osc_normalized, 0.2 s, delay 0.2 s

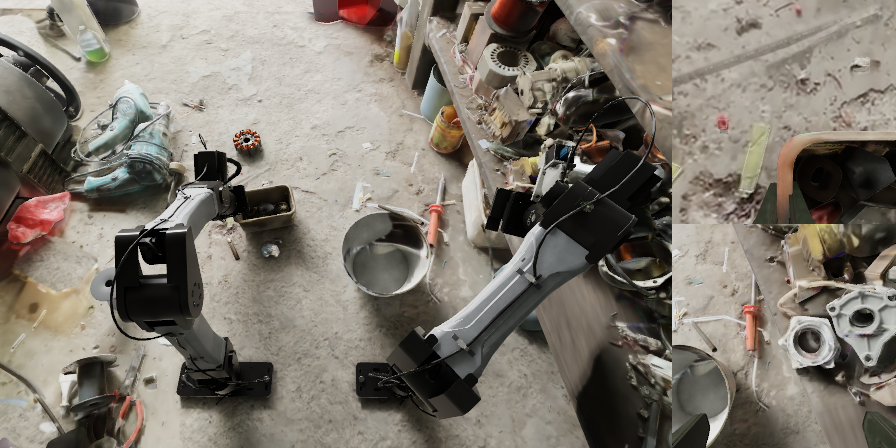R 228 -361 330, 58 -15 -80, -27 -96 -1, 92. L 408 220 66, 48 3 -88, 24 -96 10, 8. Camera -93 -34 858, 49 -1 -87, 1 -100 2

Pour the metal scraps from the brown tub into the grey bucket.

[0.000, 0.000, 0.000, 0.000, 0.000, 0.000, -1.00, 0.013, 0.003, 0.013, 0.004, -0.009, -0.001, 1.00]
